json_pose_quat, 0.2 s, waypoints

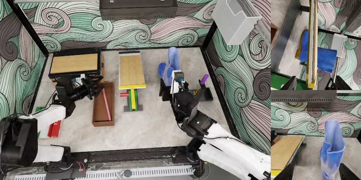R 275 -193 274, 99 7 -13, 7 -100 0, 70. L 344 130 179, 59 -78 -21, 26 -7 96, 58. Camera -124 -23 853, 52 -2 -85, -5 -100 -1
{"right": {"position": [0.275, -0.193, 0.274], "rotation": [0.024, -0.751, -0.024, -0.660], "gripper": 0.070}, "left": {"position": [0.344, 0.130, 0.179], "rotation": [0.610, 0.715, 0.307, 0.151], "gripper": 0.058}}

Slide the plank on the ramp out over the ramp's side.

{"right": {"position": [0.274, -0.160, 0.245], "rotation": [0.025, -0.831, -0.043, -0.553], "gripper": 0.061}, "left": {"position": [0.345, 0.130, 0.179], "rotation": [0.609, 0.715, 0.310, 0.150]}}
